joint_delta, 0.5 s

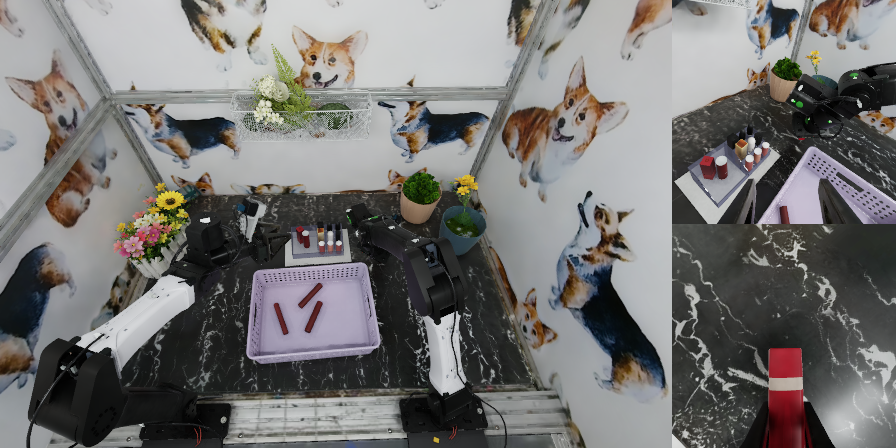R joints 20 121 90 -44 24 60, 447 -206 44, 35 -30 -89, -65 -76 1, 23. L joints -19 77 53 8 36 -4, 359 78 273, 55 -80 -23, -76 -60 24, 44. Camera -129 -44 889, 64 -2 -77, -3 -100 0

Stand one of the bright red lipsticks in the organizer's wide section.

R520427523451442418489 L488647641400598340501
